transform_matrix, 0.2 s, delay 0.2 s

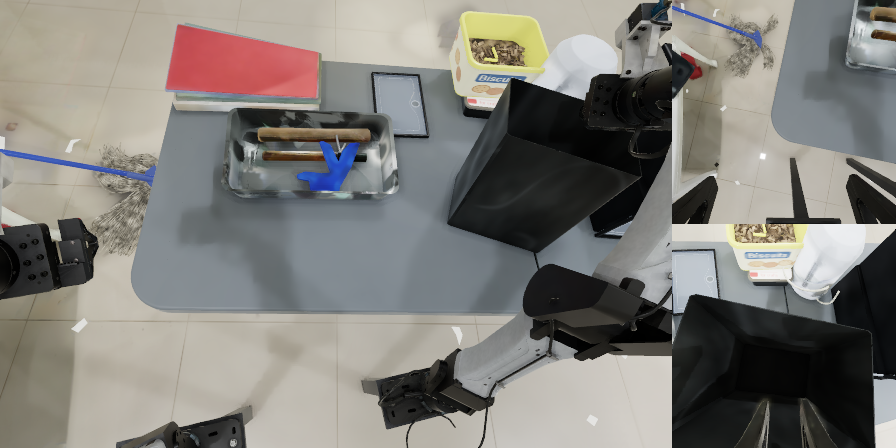R 345 -481 355, 50 -33 -80, -34 -92 17, 25. L 269 279 318, 49 2 -87, 0 -100 -3, 94. Camera 75 13 724, 38 -17 -91, -21 -97 9
right matrix: 0.797 -0.342 0.497 0.345 -0.190 -0.924 -0.330 -0.481 0.573 0.169 -0.802 0.355; gripper: 0.025
left matrix: 0.871 0.001 0.491 0.269 -0.012 -1.000 0.022 0.279 0.491 -0.025 -0.871 0.318; gripper: 0.094

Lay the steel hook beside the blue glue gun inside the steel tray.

right matrix: 0.817 -0.181 0.547 0.424 -0.053 -0.969 -0.242 -0.367 0.574 0.168 -0.801 0.346
left matrix: 0.871 0.001 0.491 0.269 -0.011 -1.000 0.022 0.279 0.491 -0.025 -0.871 0.318; gripper: 0.095
